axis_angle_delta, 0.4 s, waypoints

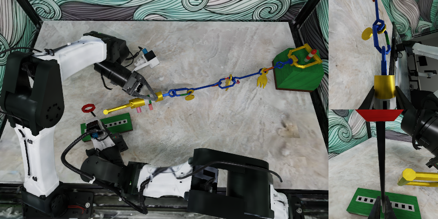R 212 183 107, 87 43 -24, 44 -90 0, 5. L 310 33 121, -42 -84 -35, -48 -12 87, 28. Camera -2 -18 698, 42 3 -91, 2 -100 -2

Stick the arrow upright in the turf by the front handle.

right position: 1.3 -0.1 -0.6; rotation: -0.01 -0.05 -1.00 3.4; gripper: 0.0
left position: -0.3 0.2 0.3; rotation: 0.89 0.46 -0.01 1.6; gripper: 0.0
